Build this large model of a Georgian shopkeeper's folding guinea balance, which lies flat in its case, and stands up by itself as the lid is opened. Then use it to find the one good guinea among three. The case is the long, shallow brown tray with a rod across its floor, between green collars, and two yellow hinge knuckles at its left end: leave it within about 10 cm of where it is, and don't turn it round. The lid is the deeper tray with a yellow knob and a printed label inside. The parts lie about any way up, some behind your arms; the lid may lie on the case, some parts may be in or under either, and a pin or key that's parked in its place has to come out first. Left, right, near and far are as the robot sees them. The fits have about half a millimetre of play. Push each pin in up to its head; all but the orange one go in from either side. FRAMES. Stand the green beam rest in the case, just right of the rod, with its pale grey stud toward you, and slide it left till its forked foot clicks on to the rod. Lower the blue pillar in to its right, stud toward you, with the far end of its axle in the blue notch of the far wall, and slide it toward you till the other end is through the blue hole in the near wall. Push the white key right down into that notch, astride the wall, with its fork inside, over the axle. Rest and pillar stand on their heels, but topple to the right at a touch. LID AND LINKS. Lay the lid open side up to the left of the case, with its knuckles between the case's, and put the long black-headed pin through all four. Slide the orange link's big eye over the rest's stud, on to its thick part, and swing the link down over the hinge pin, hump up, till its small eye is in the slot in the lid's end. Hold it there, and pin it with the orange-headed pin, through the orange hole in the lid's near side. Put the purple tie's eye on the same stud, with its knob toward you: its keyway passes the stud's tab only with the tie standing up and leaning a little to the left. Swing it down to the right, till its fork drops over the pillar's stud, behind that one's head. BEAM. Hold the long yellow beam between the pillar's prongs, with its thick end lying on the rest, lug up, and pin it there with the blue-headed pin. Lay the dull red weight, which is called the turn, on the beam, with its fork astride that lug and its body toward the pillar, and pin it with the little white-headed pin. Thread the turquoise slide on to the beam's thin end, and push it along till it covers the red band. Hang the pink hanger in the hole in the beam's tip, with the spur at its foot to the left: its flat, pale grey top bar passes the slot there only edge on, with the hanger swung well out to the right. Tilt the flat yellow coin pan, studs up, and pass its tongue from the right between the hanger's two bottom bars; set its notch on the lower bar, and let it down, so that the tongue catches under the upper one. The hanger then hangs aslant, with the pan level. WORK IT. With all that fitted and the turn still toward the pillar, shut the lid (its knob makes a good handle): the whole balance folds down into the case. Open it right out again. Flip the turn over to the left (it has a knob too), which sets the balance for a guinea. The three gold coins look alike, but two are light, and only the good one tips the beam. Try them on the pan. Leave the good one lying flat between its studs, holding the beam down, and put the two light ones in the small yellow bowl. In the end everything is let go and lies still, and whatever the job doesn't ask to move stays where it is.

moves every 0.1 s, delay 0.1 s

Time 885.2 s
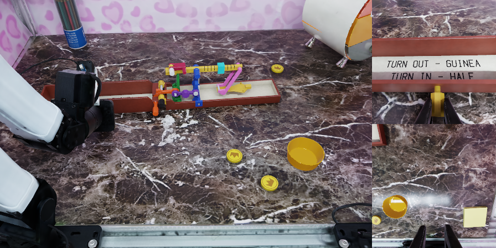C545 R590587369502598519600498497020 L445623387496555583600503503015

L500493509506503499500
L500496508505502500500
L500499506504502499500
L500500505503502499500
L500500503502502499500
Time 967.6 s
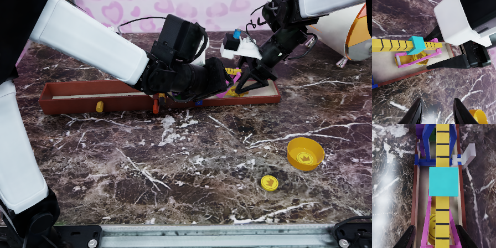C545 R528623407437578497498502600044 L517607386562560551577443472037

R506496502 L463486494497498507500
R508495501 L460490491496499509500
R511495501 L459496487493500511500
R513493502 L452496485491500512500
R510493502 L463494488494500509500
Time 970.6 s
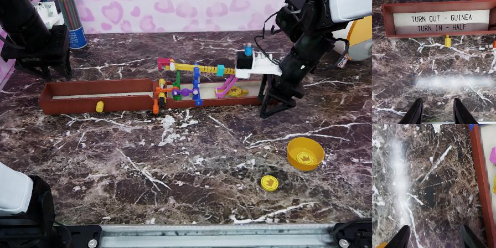C545 R538618378459591498515509598058 L433586371503597523600498498037

R506502473502512487500 L493498488496502503500
R506504467501511486500 L496497492497501502500
R505502465501512486500 L496496494
R507503465501514485500 L496496495
R509505465500514485500 L497497496
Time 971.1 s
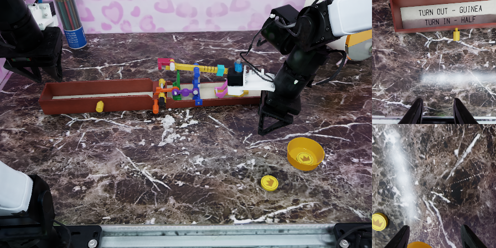C545 R537619365472596500526507596058 L432586369501598520600500496037

R509505463500514484500 L498498497
R510504465500515484500 L499499498
R511504466501515484500
R512503478501512488500
R513503483502511489500
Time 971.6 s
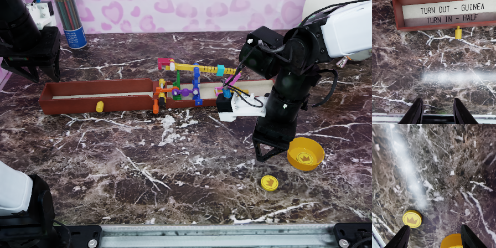C545 R535620350488599498536506593058 L432585369500598519600500496037

R512502486502510490500
R511502485502509491500
R510502485502507492500
R511502489503507493500
R510501491503505494500
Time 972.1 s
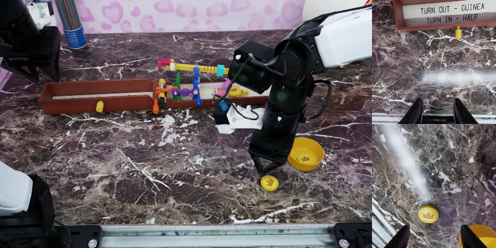C545 R536621344496600497544505590058 L432585369500598519600500496037

R510501493503505494500
R510501493503504495500
R509501493503504495500
R509501495503503495500
R510501498503502496500
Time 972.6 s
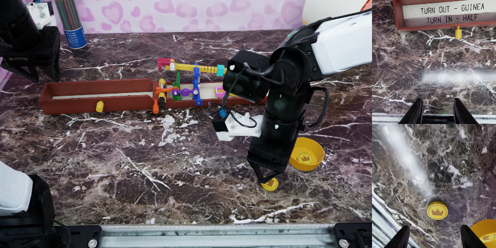C545 R536621340500600496547504588058 L432585369500598519600500496037

R510501501503502497500
R509501502504501497500
R509501502504501497500
R509501502504500497500
R507500502503500498500
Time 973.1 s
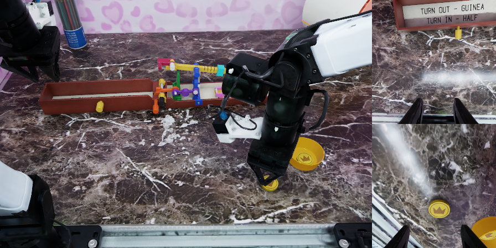C545 R537622339502600497549502587058 L432585369500598520600500496037

R504499502
R502499502
hold
hold
hold
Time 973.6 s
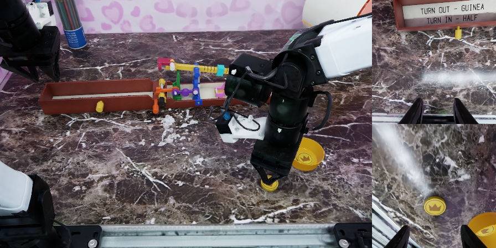C545 R538621340503600499549499587058 L432585369500598520600500496037

hold
R499508501
R499515501499501500500
R498517502
R496518503
R495517504
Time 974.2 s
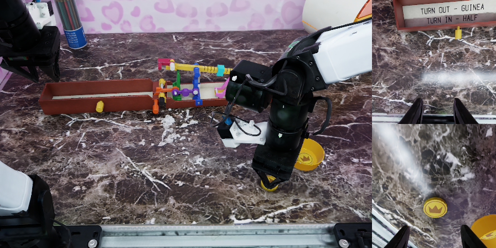C545 R539625339504600499549499587058 L432585369500598520600500496037

R495516504
R495512503
R495511503
R495511503
R496512502
